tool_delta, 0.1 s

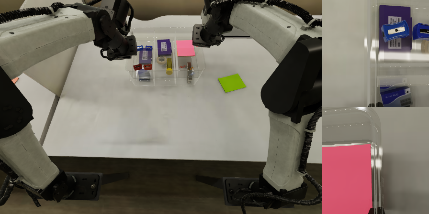R 153 437 482, -11 89 44, 99 13 -1, 2. L -131 431 420, 11 89 44, 99 -13 2, 2. Camera 544, -1 91 40, 100 1 0

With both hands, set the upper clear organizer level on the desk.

R492493454501505499498 L490503455500506500498
